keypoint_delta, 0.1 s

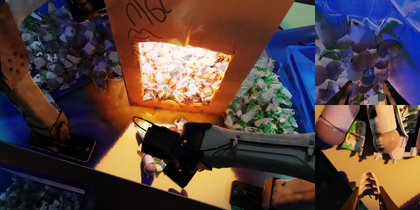R 67 662 115, 1 100 -1, 63 0 78, 30. L -207 553 586, -1 91 41, 93 -14 33, 47. Camera 717, 0 90 43, 100 0 0

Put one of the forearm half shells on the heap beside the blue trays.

R498477500496499506491500497 L499485499505496506497499503
